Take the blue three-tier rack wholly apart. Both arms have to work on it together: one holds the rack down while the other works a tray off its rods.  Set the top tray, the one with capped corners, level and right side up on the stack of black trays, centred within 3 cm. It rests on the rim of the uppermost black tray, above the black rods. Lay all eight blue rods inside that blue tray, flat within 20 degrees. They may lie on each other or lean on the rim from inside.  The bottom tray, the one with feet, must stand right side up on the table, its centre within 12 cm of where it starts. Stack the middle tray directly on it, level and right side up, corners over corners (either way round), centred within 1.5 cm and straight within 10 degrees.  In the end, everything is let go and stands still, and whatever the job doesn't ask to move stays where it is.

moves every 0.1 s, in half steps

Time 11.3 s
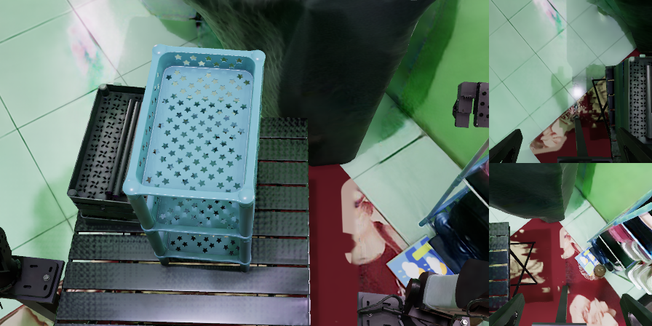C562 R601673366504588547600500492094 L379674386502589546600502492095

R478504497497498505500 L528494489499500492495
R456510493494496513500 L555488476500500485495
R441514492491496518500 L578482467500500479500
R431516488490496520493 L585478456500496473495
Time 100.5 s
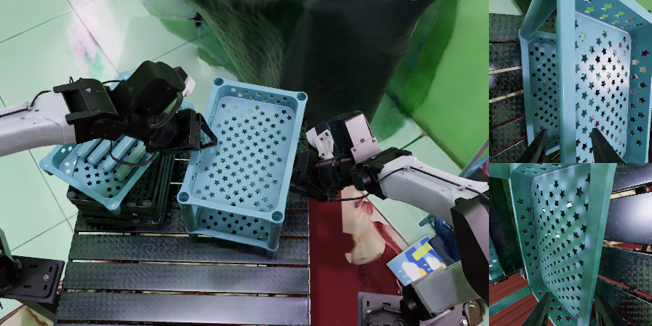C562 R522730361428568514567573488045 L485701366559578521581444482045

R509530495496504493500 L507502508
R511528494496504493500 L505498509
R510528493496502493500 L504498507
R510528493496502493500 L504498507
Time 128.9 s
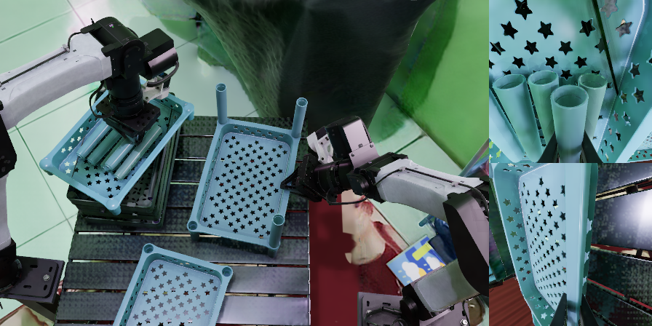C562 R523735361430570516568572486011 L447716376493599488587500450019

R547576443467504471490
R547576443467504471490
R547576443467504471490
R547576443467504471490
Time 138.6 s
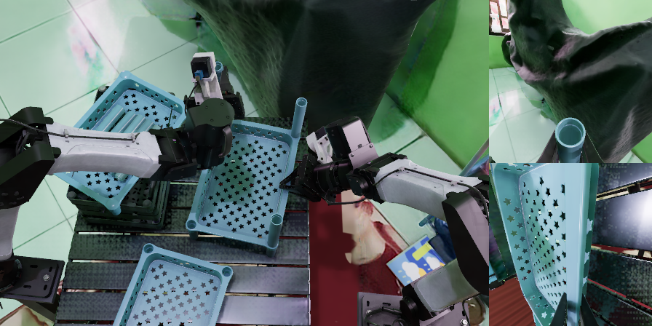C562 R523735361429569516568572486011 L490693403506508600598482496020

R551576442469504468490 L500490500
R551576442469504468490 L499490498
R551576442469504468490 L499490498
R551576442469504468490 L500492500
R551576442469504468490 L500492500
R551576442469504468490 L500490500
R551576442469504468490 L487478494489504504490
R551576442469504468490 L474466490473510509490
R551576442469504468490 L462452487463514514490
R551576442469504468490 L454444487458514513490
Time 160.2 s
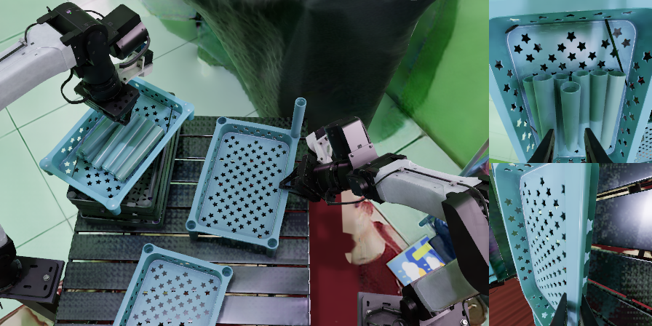C562 R522735361429569516568572486011 L442707383503600505584500445032

R553576443469504468490 L590446524537508459500
R553576443469504468490 L597442521538510456500
R553576443468504466490 L602436524540510454500
R553576443469504468490 L594436525538508454500
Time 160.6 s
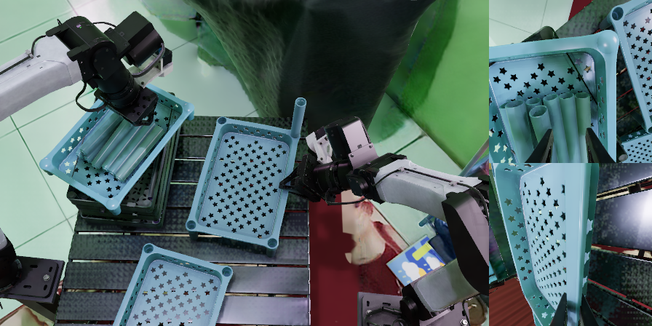C562 R522735361429569516568572486011 L454707383515598515580497440034

R553576443469504468490 L600432525539510452507
R553576443469504468490 L605430525540510449507
R553576443468504466490 L598428523537510452500
R553576441469504468490 L605426525540512449500
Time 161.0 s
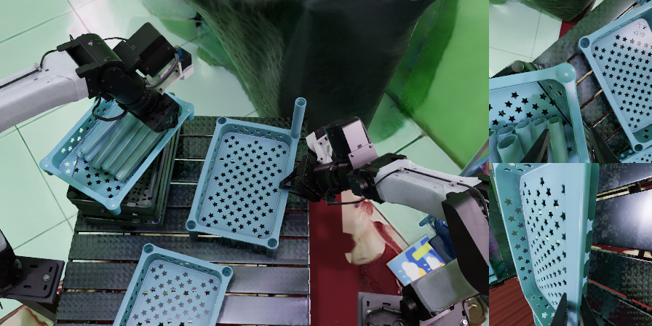C562 R522735361429569516568572486011 L464707383526594523576495435040

R553576443469504468490 L610424528542512447500
R553576441469504468490 L598426525540510449500
R553576441468504466490 L605424525542510447506
R553576441468504466490 L610422528545510444506
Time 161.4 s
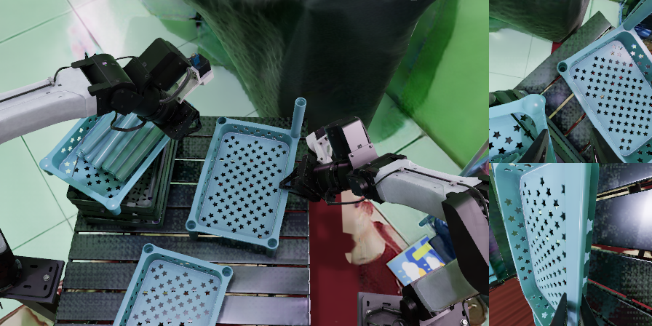C562 R522735361429569516568572486011 L476709383539587530571492430043

R553576443469504468490 L600416529542508447500
R553576443469504468490 L606416529544510446500
R553576443469504468490 L613418531545512444500
R553576441469504468490 L601428528540510449500
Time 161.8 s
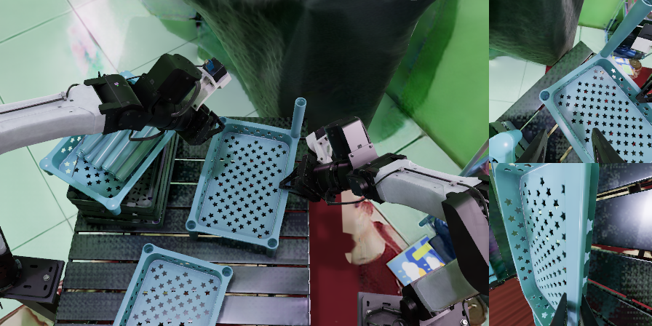C562 R522735361429569516568572486011 L489709383554575539566491425046

R553576443469504468490 L607438527540512449506
R553576443469504468490 L612442527542514449506
R553576443468504466490 L600438525541512451500
R553576441469504468490 L605436521542514449500
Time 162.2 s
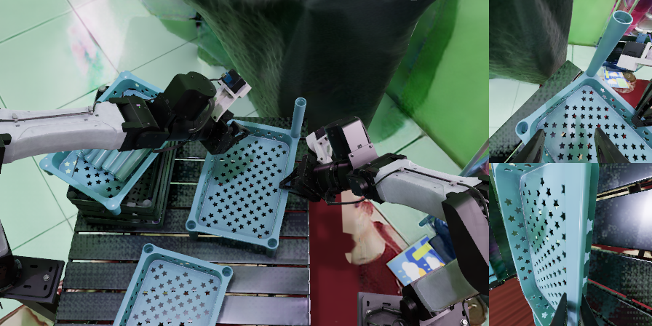C562 R522735361429569516568572486011 L500713384563565542561492421051

R553576443469504468490 L610426522546514446500
R553576441468504466490 L599422521542512447500
R553576441468504466490 L600422523542514449505
R553576443469504468490 L595418526540512449505
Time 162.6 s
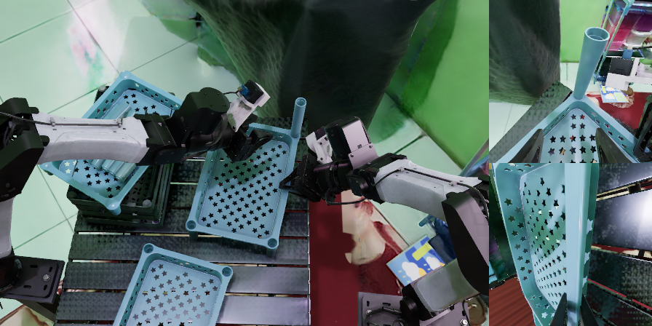C562 R522735361429569516568572486011 L513718386574550545555494417054

R553576443469504468490 L593414527540512449500
R553576443468504466490 L587404529537512450500
R553576443468504466490 L578388528535512453500
R553576443469504468490 L569380526532510454500
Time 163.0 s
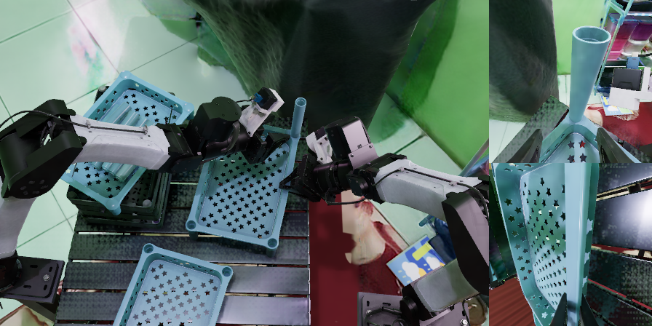C562 R522735361429569516568572486011 L521722389578541547552497415055

R553576441469504468490 L559382521528510457500
R553576443469504468490 L550394518526508462500
R553576443469504468490 L543404516523508467500
R553576443469504468490 L540408514523508467500
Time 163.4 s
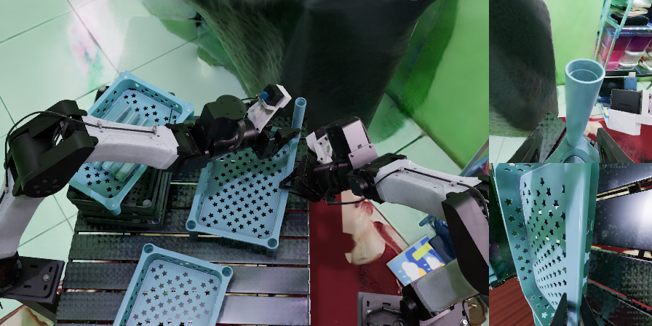C562 R522735361429569516568572486011 L526719391582533548551498414055

R553576441469504468490 L538408515521508468500
R553576441468504466490 L538408515521508468500
R553576443468504466490 L533406512520508471500
R553576443469504468490 L528404510521508472500
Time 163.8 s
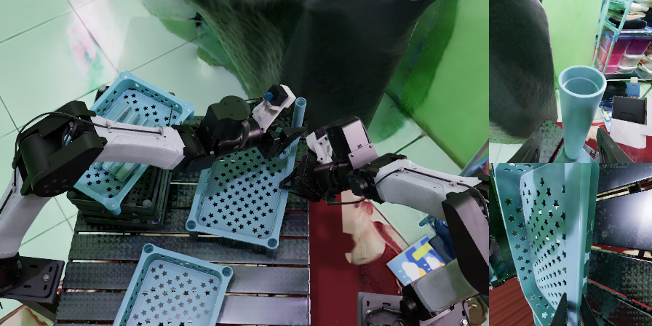C562 R522735361429569516568572486011 L529720392583530547550498413055

R553576443469504468490 L521404508519506473500
R553576443469504468490 L521406508519506473500
R553576441468504466490 L520408508517506474500
R553576443468504466490 L520408508517506474500
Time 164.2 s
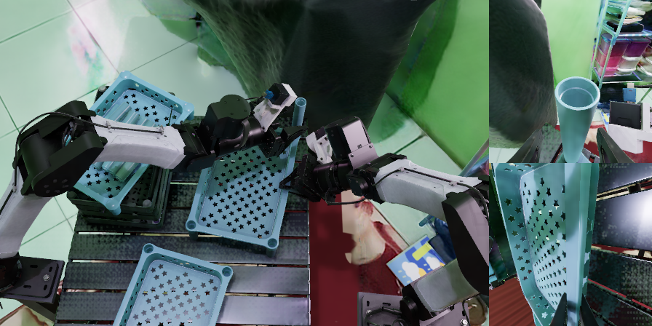C562 R522735361429569516568572486011 L530717392584526547549499413055

R553576443469504468490 L516418505515504476500
R553576443469504468490 L511436503513504481500
R553576443469504468490 L505456503508502487500
R553576443469504468490 L501470502504500492500
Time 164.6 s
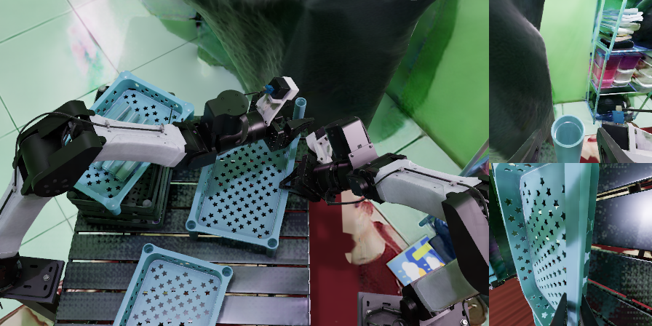C562 R522735361429569516568572486011 L533710392587517546547500412055

R553576443468504466490 L499480503
R553576441468504466490 L497486503
R553576443469504468490 L497488503
R553576443469504468490 L497490503
R553576443469504468490 L497490503
R553576443469504468490 L497490503
R553576441468504466490 L497490503
R553576441468504466490 L497490503
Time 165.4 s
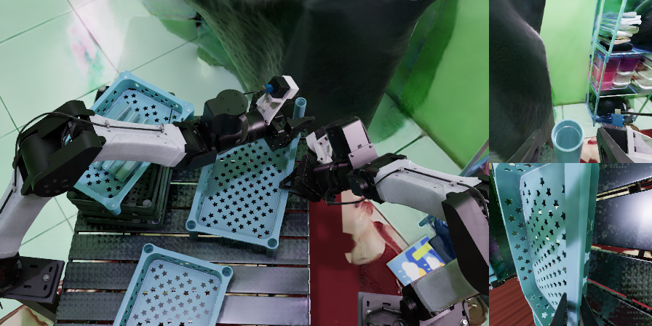C562 R522735361429569516568572486011 L533709392587516546547500412055

R553576443469504468490 L499490503
R553576443469504468490 L499494503
R553576443468504466490
R553576441469504468490 L498504501
